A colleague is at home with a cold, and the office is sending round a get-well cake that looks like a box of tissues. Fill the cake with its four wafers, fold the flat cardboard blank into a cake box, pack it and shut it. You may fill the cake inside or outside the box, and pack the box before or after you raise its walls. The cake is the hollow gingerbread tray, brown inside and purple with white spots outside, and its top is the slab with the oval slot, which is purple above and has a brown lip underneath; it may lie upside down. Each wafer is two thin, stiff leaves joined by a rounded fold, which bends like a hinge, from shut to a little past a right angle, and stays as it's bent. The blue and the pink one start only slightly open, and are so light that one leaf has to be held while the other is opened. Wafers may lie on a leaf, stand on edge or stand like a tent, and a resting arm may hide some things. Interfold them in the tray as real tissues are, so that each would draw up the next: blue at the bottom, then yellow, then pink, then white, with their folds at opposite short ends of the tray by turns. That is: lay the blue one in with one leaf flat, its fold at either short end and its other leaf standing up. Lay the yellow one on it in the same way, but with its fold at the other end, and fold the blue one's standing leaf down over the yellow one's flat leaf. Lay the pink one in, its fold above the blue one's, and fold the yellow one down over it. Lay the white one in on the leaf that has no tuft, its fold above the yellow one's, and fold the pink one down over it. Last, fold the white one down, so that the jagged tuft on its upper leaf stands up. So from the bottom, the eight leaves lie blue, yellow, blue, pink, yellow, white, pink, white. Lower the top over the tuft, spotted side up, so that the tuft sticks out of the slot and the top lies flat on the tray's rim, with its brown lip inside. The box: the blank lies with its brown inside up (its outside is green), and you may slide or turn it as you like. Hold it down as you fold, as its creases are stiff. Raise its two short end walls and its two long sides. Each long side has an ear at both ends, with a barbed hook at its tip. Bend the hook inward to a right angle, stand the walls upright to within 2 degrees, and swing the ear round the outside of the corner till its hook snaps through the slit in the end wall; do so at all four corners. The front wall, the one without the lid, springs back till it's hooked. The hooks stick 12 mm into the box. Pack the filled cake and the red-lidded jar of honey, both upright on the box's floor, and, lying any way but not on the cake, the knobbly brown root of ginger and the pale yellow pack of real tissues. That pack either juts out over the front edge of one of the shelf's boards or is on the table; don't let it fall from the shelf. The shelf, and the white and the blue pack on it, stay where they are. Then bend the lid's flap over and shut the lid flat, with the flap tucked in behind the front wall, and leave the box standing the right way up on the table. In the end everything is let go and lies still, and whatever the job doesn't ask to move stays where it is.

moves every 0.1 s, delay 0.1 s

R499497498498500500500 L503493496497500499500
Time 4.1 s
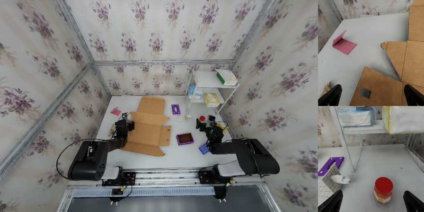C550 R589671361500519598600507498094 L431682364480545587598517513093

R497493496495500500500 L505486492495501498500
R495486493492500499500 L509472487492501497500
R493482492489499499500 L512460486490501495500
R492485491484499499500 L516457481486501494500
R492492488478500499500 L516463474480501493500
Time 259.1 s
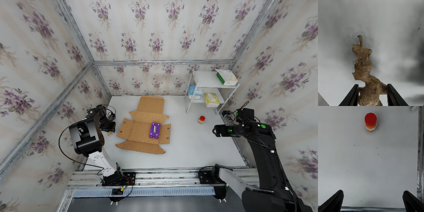C550 R598649326499591542600501500091 L403692344501600498599499490042

L498483504504500501500
L498483504504500501500
L498483504504500501500
L498483504504500501500
L498483504504500501500
L498485504504500501500
L499490502503500501500
L500496500
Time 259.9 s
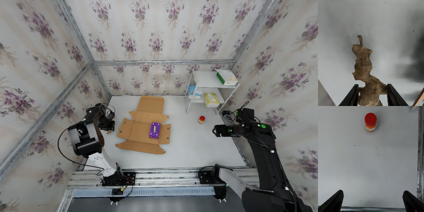C550 R598649326499591542600501500091 L403688345500600501599501490042

hold
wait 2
R499508512505500500495 L509489499
R498515524510500500495 L517476499
R497526540518500501490 L532463500
R495528554524500501490 L544455502500502500500
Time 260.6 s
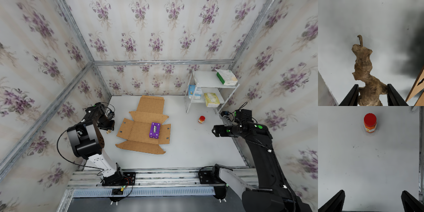C550 R598654328499590544600501500085 L405684345499600501600501490042

R495524564529500501491 L557462499
R496518570533500500500 L563473496497500498500
R497513571533501501500 L567488493496499498500
R497510569533501501500 L567496495497498498500
R497503563532501501500 L568499497498497499500
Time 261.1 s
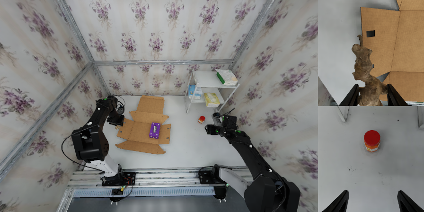C550 R596673347498576564600501501075 L431671347499600503599501483042

R498498558530501501500 L568501499499497499500
R498492550528501500500 L567503499499496499500
R498490544525500500500 L567504501499496499500
R498489534521500500500 L563513503499496499500
R499488528518501500500 L560524504497496499500
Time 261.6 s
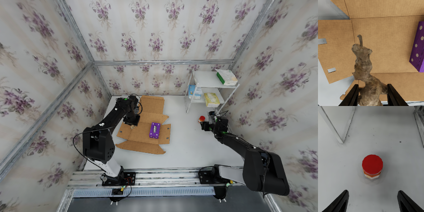C550 R596679360498562579600501501075 L456669346499600504598501480042

R498488520514500500500 L547538504496496500500
R498489515511500500500 L536544507498496499500
R499491509508501500500 L522547508500496499500
R499494506506501501500 L513550505500497499500
R499496503504501501500 L508546505
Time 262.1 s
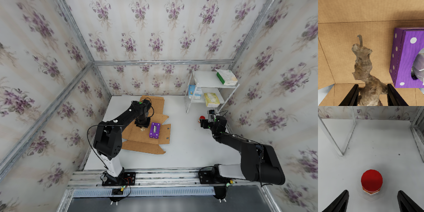C550 R596677366499552585600501501075 L471680346500600502598501482042

R499498502503500501500 L507541505
R499499501 L507534505
L506530504
L505528502
L505526500
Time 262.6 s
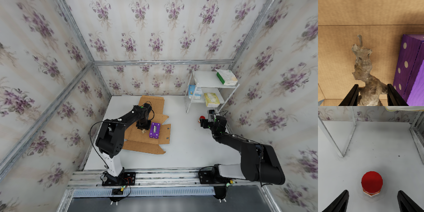C550 R596677366499551586600501501075 L471690348500600504599500484042

L504525498
L503524497497500501500
R499499502 L503521497497500501500
L503519496497500501500
L503517496497501501500
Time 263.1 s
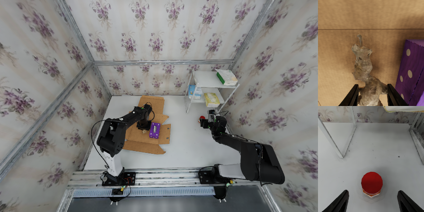C550 R596677367499550587600501501075 L472692348501600505599500484042

L502516495497501501500
L502516495496501501500
L502516495496501501500
L502516495496501501500
L502516495496501501500
L502516495496501501500
L502514495497501501500
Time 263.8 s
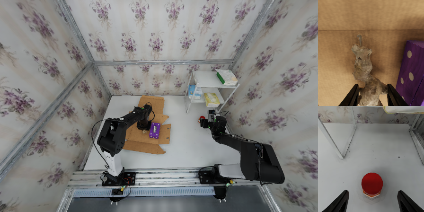C550 R596676367499550587600501501075 L472694348500600504599500484042

L502508496
L502503499
hold
L501500500500500500514
L501500500500500500510
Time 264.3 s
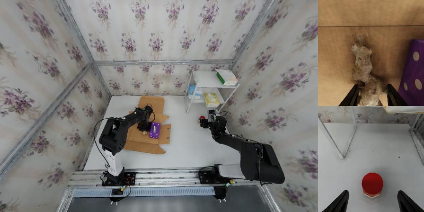C550 R595676367498550587600501501075 L472696347500600502599500483046

L501500500500500500505
hold
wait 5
L500488500
L500476500
L500466499
